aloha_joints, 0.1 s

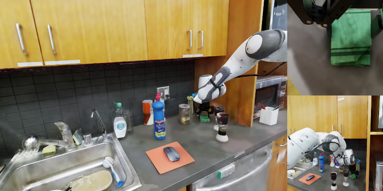R joints -25 51 10 -84 -26 146 -144, 734 -229 14, 18 -17 -97, 60 80 -3, 62. Camera -21 575 441, 90 -38 -21, -40 -91 -8
[-0.434, 0.893, 0.182, -1.460, -0.446, 2.553, -2.506, 0.72]

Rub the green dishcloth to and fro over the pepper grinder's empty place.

[-0.392, 1.018, 0.189, -1.246, -0.426, 2.480, -2.491, 0.25]
